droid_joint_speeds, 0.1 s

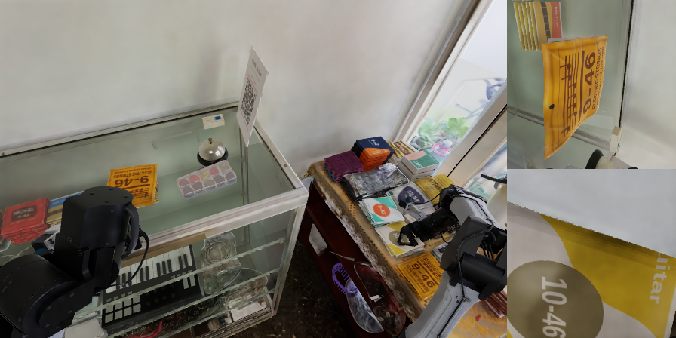R joints -34 122 96 -65 -12 -55, 354 -501 51, 10 19 -98, 37 -92 -14, 94. L joints -29 63 108 -80 -40 -116, 228 308 452, 86 26 -44, 41 15 90, 44. Camera -70 59 862, 69 -2 -73, -3 -100 0

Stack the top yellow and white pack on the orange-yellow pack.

[0.00, 0.00, 0.00, 0.00, 0.00, 0.00, 0.00, -0.12, -0.06, 0.02, -0.02, -0.08, 0.01, 0.53]
